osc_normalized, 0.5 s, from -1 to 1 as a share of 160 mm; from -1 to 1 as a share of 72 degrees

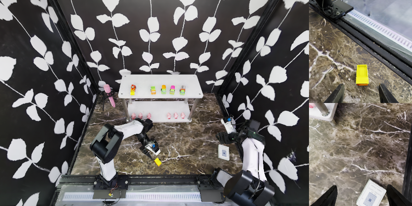R 239 -377 154, 52 15 -84, 24 -97 -2, 76. L 137 48 84, -57 -53 -62, -68 73 0, 52. Camera -110 60 906, 63 -1 -78, 0 -100 1

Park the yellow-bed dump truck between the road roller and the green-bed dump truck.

[0.006, 0.000, 0.007, 0.001, -0.006, -0.001, -0.68, -0.006, 0.002, -0.008, 0.003, 0.007, 0.000, -0.12]
